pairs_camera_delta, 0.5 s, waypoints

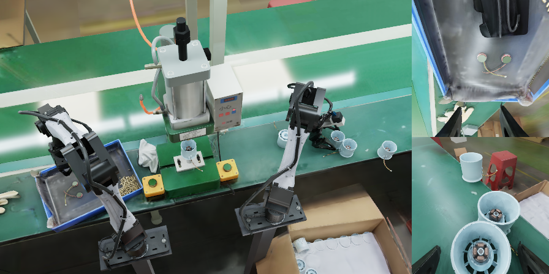R 491 6 1451, 84 52 17, -37 75 -54, 89. L -470 104 1267, -21 67 71, 53 69 -49, 42. Camera 1215, 0 -58 -82

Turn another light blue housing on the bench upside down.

R: position x=+6 y=+5 z=+1 rotation rx=-1.0 ry=+0.2 rz=-0.6 grip=+1 | L: position x=+0 y=+0 z=+0 grip=+1
